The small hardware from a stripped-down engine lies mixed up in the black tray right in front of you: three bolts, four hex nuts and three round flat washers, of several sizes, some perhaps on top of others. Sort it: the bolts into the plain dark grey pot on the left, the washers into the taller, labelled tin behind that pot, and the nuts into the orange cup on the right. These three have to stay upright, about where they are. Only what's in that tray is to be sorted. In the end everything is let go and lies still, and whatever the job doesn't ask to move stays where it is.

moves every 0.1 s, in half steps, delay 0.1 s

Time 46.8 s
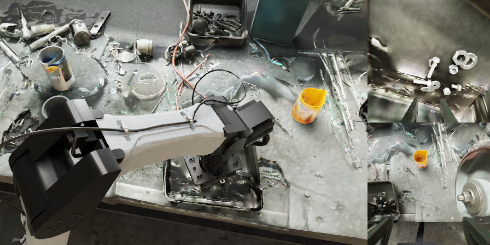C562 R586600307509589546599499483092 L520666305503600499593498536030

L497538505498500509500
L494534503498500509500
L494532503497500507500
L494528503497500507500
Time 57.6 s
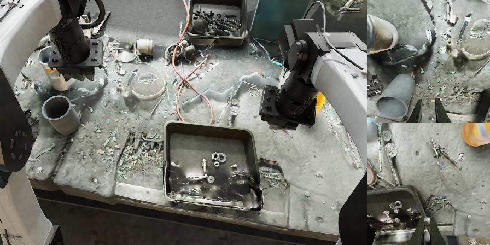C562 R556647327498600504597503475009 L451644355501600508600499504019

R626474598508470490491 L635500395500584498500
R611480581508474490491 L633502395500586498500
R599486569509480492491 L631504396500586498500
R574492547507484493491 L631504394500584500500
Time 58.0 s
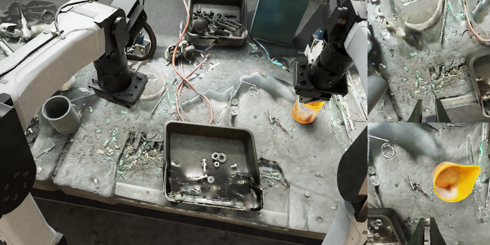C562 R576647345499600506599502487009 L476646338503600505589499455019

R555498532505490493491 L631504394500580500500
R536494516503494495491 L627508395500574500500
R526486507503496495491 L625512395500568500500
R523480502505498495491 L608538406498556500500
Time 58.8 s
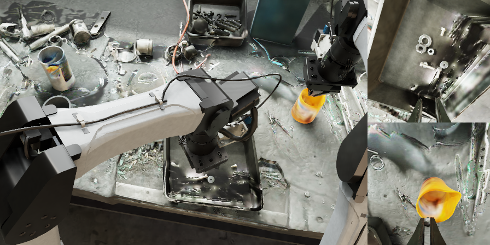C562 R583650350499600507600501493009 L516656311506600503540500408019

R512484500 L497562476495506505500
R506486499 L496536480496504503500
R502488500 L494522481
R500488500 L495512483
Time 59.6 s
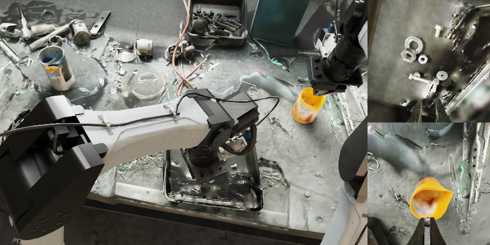C562 R585649350501600507600499493009 L517665309504600501537500407019

R500492500 L499502492
R500496500 L501500496
R500500500
hold
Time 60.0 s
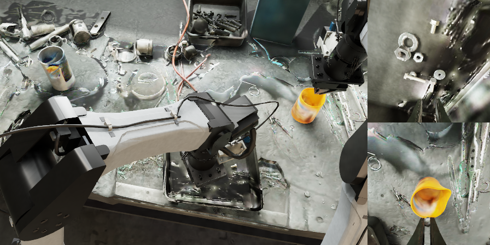C562 R585647350501600509600499493009 L516666308503600501536499407019

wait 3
R500514502498500500491 L504508499498500500500
R503526506496500499491 L507518497496500501500
R503542504490500500491 L506526497494500503500
R502558502486500501491 L501534496493500505500
R502572502484500503491 L500532498495500505500
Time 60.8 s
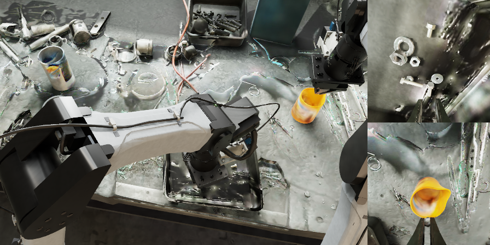C562 R585648350502600508600499493009 L517668307504600499536498407019

R500582500482500503491 L500526500497500505500
R500576500482500503491 L498522498497500505500
R500570500484500503491 L498520498
R500560500488500502491 L498516498
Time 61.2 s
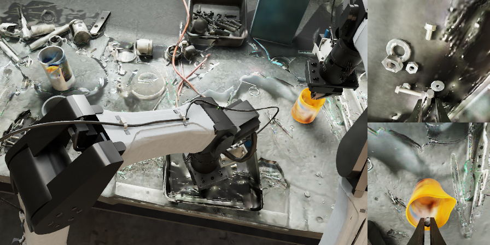C562 R585654350501600503600500493009 L518671307503600498536497407019

R500550502490500502491 L496512499
R500542502492500501491 L496510499
R500542500492500501491 L498510498
R500540500492500501491 L498508500
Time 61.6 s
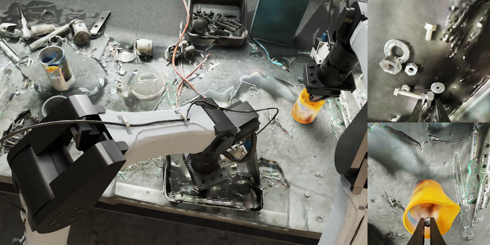C562 R585656350500600501600500493009 L518672307502600497536497407019

R500538500492500501491 L498504500
R500538500492500501514 L500502500500500502481
R500538500492500501506 L500500500500500502481
R500532500494500501500 L500500500
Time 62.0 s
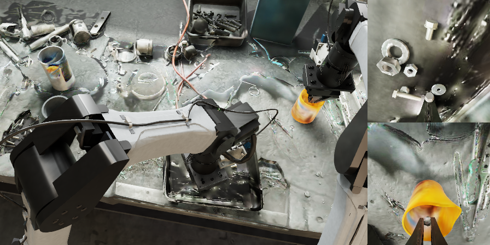C562 R585658350500600500600500493014 L517672307501600497536497407004

R500520502
R500506500
hold
hold
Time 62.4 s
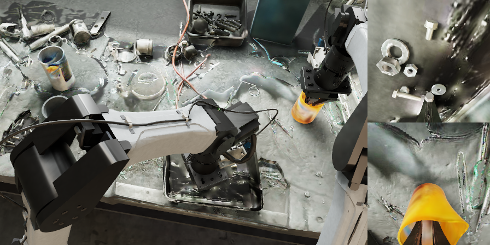C562 R585661350500600498600500493015 L517672307501600497536497407004

R500496498 L502494502
R500490498502500500500 L502486502502500498496
R500474500506500499500 L502472502503500493496
R500460498508500499500 L502458502504500491496
R500436498514500497500 L502424502506500491496
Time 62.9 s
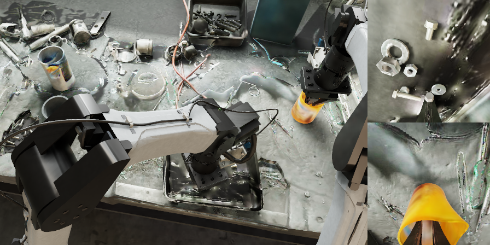C562 R585661350500600498600500493015 L517672307500600497536497407004

R500412498520500496500 L503390506508500490496
R477406486518492497500 L490348524513500485496
R454414472514486497500 L471326542517500484496
R415442449506470499500 L424356559520500486496
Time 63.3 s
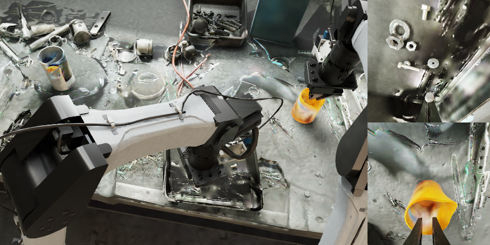C562 R585653350501600504600499493015 L513660305497600494536496407004

R380466435502454500500 L385396581522500488496
R354476430502436500516 L351436583522502496496
R352476426502426502516 L333466574519506503496
R355478424502420502508 L330478569518510507496
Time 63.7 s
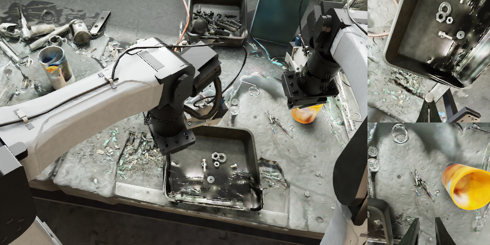C562 R568650341500600503599499516026 L496645317503600501540500408004

R357480423502416502500 L329480567518512507496
R357488423500414502500 L331478567520514506496
R359494421500414502500 L331478567520514506496
R377518430500420502500 L339478563520516506496
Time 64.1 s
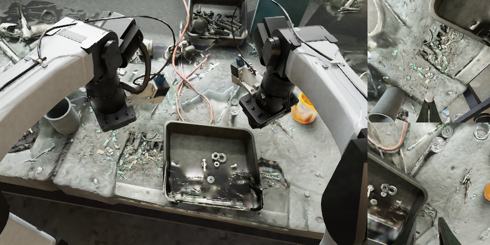C562 R546650330500600502583499556030 L469644328501600505542504409004

R394536437501428504500 L346480560518516507496
R430550450498442502500 L369484551516516507496
R454554460498454502500 L389488548513516506496
R472544473499470504500 L424496541511514504496
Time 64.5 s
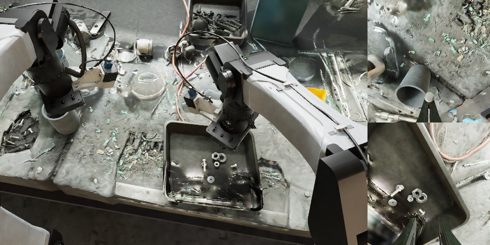C562 R530658323500600502558499581030 L444644337499600510541509409004

R481538475496482503500 L447502530509512502496
R486524478496488503500 L472496522508508500496
R486514478494492503500 L485488515510506500496
R486508480494492503500 L490484514510502500496
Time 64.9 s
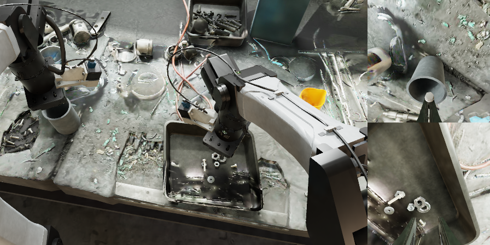C562 R529663322499600503552498585030 L437647340498600510536510407004

R486506482496494503500 L494484511510502498496
R486506482494494503500 L494484509508500499496
R486506480494494503500 L494484509508500499496
R487504484496496503500 L494484509508498499496
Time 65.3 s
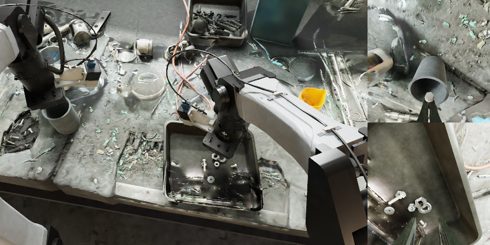C562 R529664322499600503551498586030 L436647341498599510535510407004

R491502487 L496484509508498500496
R495500493 L499486504506500501496
R498496498 L500488502
R498496500 L500488502
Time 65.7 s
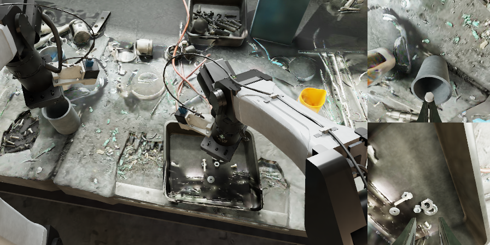C562 R528665320498600501549500587030 L436646341499599512535512407004

R498496500 L500490502
R500496500 L500494500
hold
hold
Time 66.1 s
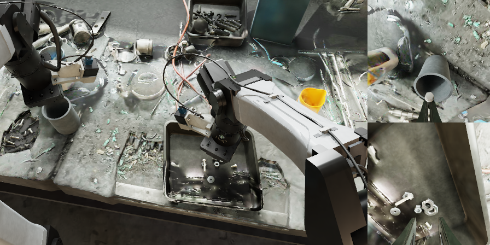C562 R527665320498600500549501587030 L436645342498599514535514407004

R500496502
R500496502
R500496502
R500496502
R499506504 L497514496494500501496
R497518507498500500500 L493526493488500502496
R497526505 L495544493482500503496
R498534502494500499500 L495560493476500503496
R500540498489500498500 L495570493474498501496
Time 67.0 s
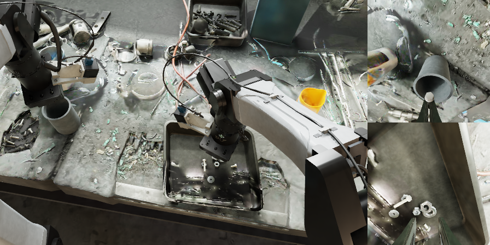C562 R527665321497600502549500587030 L436646342499599512535512407004

R501542496489500496500 L493570493474498501496
R502534498491500498500 L493560495478498502496
R500526500493500497500 L495552495482500501496
R500522500 L493540497486500503496
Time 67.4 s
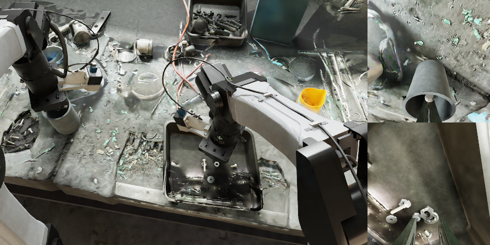C562 R527668320498600499549502587030 L436654341499600502535502406004

R500520502 L493534497488500502496
R500518502 L493528497491500504496
R500516502 L494524499493498503496
R499512504 L494522499494498503496
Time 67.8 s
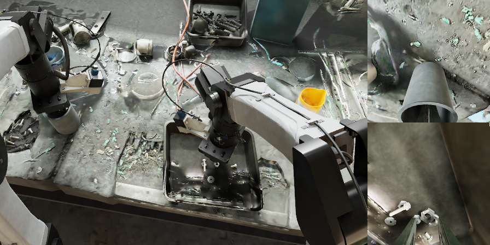C562 R527670320499600497549503587030 L436657341500600499535499406004

R499504504 L494522499493500503496
R497500507502500502469 L493522497493500503514
R497498507502500502469 L493522495493498503506
R501500504502500500483 L495518495494500503500
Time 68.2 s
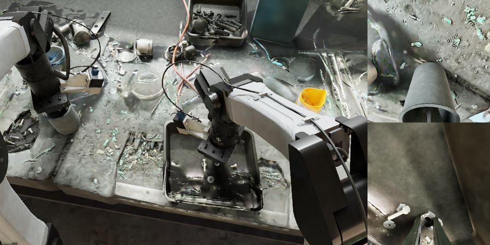C562 R527671320499600496549504587017 L435657341499600498535499406010

R500500502500500500483 L497512496
R500500502500500500483 L497508496
L499506496
L499506496
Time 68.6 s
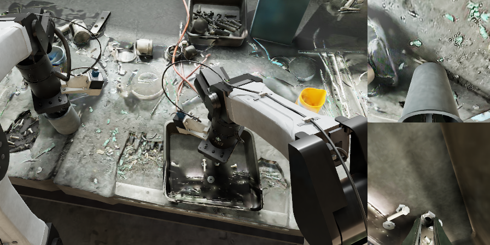C562 R527671320499600497549504587017 L435659341498600497535498406009

R500492502502500500490 L501496496
R500486502 L501490496502500500500
R502470502507500503490 L501470496508500500500
R500456502511500504490 L501452496514500501500
R505430503511500502490 L501426496523500502500
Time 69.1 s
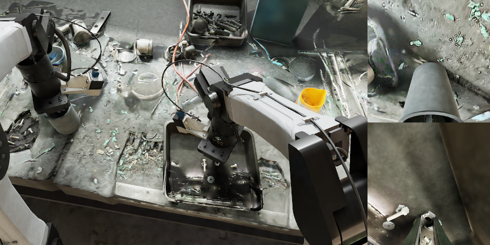C562 R527671320498600497549503587017 L435658341498600498535499406009

R509404504509500502490 L501406494529500503500
R535384524511500502490 L521428494520494500500
R559372544513500502490 L541458492510490500500
R599396561514500501490 L586482494502476498500
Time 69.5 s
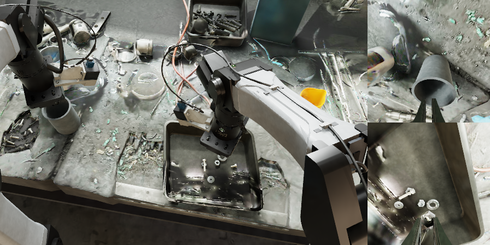C562 R527661320499600496548504587017 L435648342497599510535510407009

R624426572514500499490 L621484495500466498500
R637456570509496496490 L646484499499450496508
R641474567507494495490 L654486505499436494508
R641492565503492493490 L656490507497422494505
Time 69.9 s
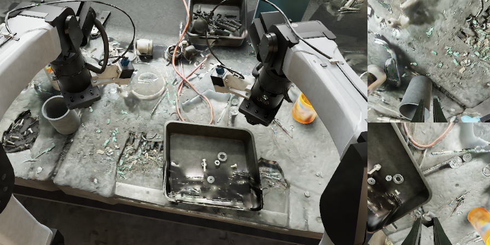C562 R547647334497600504552498585017 L456647341496600507545508411015

R642498561500490492490 L656492507495414493500
R633496558500490492490 L658490507497408493500
R626496553500490492490 L660490506498404490500
R606500543501492494490 L653500489498406488500
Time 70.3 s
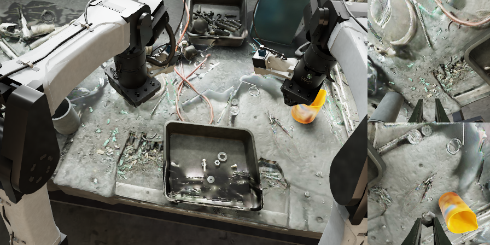C562 R567647344498600505552497585017 L479647342495600502569505428018

R590504536501494494490 L647508472497406486500
R565510520499494494490 L621532428495412485500
R547516511499496494490 L601550397495416485500
R531510500 L577560378493426487500
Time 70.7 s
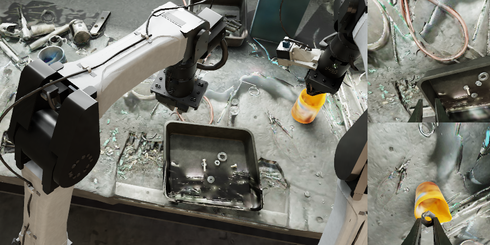C562 R582648352499600506550495587017 L504653337498600501594502465018

R522504496 L564544374494432489500
R518498497 L556520396500446488500
R517496495 L548512411500458490500
R517496495 L532506433500470492500
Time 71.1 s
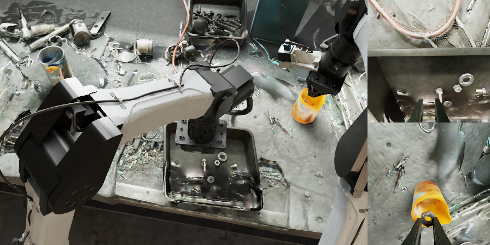C562 R583650353499600505548496588017 L515665319500600500600500491018

R517498495 L523502449499480494500
R515498495 L512490469499486494500
R509498496 L509482482501492494500
R506498497 L506480489501494494500
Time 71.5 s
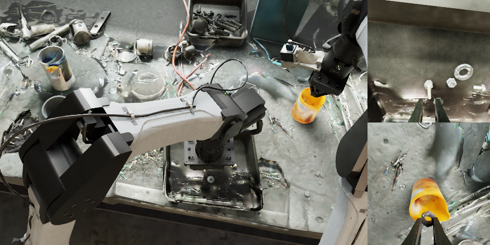C562 R585650352501600505549495587017 L518668312500600499600500500018

R500498500 L504480489501498494500
L506480489501498494500
L506480489501500494500
L504482491
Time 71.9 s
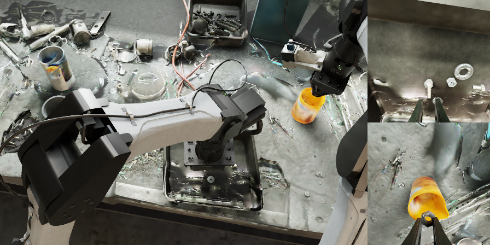C562 R585649352501600506549494587017 L518668312501600500600499502018

L503488493
L501496496
L500500498
hold
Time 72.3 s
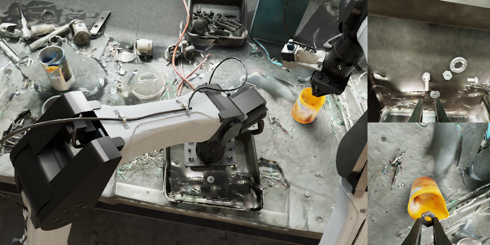C562 R585649352501600506549494587017 L519666311503600500600497502018

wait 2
L494500509
L489500516
L489502516
L490504512
L495510507
L498512502498500502500
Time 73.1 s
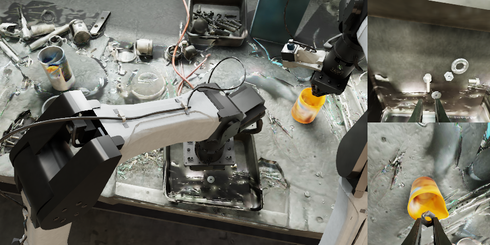C562 R585649353501600506549494587017 L518666311503600500600497502018

R502510500498500500490 L498518502
R504518499496500499490 L498524502497500505500
R504530499494500499490 L496530503495500507500
R502536500492500501490 L496536503496500509500
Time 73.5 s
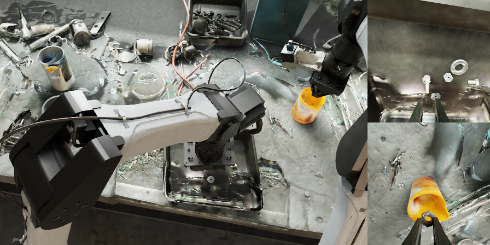C562 R585651352501600505549496587017 L519666312504600500600496502018

R502536500492500501490 L496542503494500509500
R502536500492500501490 L496542503494500509500
R502528500 L498536502495500507500
R502522502496500501490 L499532504497500507500
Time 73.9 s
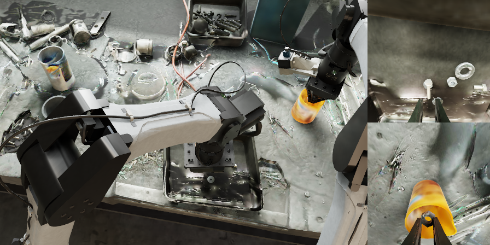C562 R585656352500600500549500587017 L518669311502600499600498502018

R502516500 L499528504497500507500
R502516500 L496526503495500507500
R502510500 L496526503497500507500
R502506500 L498522502497500505500
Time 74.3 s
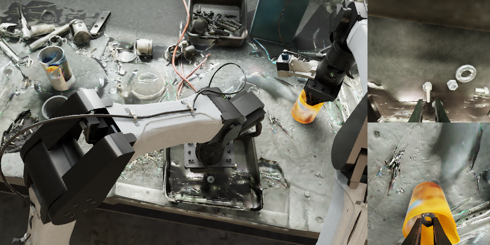C562 R585658352500600498549502587017 L519670311501600499600499502018

R502506500 L496522503497500505500
R502506500 L498518502
R502506500498500500514 L501508504498500502482
R499506496498500500506 L501502506500500500482
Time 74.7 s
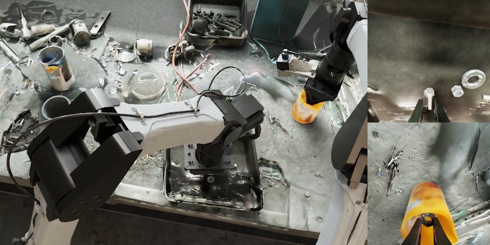C562 R585658352500600498549501587018 L518673311499600497600501502011

R500506498 L501502506
R502504498 L503502504
R500504498
R500504498
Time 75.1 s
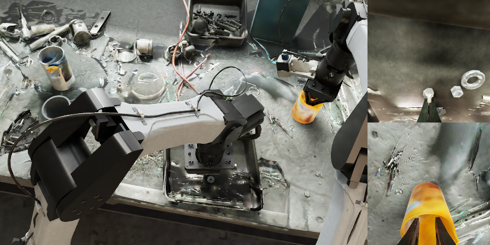C562 R585659352500600498549502587023 L518673311499600497600501502003

R500504498
R500496498 L500494500
R500488498502500500500 L500486500502500498497
R500476500504500499500 L500472500503500495497
R500466500506500499500 L500458500505500493497
R500444500512500498500 L498424500505504495497
R500422502518500497500 L496390503505508495497
R475414488518504497500 L475352519508518490497
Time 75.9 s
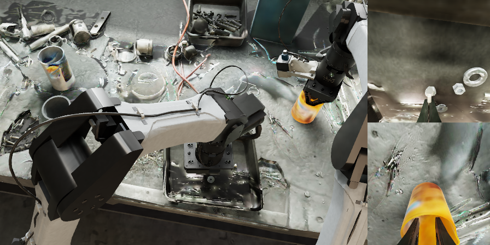C562 R585659352500600498549502587023 L517670310496600495600504501003

R450414473516508497500 L451332532512526488497
R407432450510518498507 L401362547512538490497
R368452439508528500507 L370402555513546493497
R344466430505538503500 L343444554512556500497
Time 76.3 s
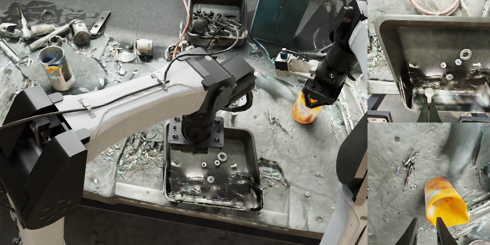C562 R579652345501600500553499585027 L508650316500600497600500491003

R343470426505548505500 L327472543510564508497
R350472427505558505500 L322482540510570510497
R349474425507566507500 L322482540512574510497
R349478425507568507494 L327480543514574510497
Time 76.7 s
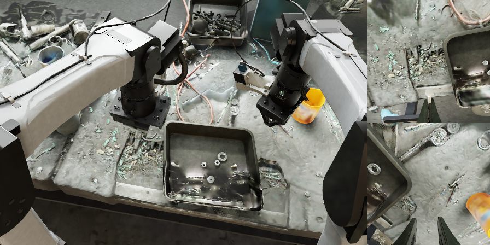C562 R554651333502600497566501575029 L481646326499600499595500468003

R349480423506568509494 L329480543514574510497
R362502428506566511500 L336482539512570508497
R374524434507562513500 L344484534512566508497
R409542448504554511500 L371488527509556506497
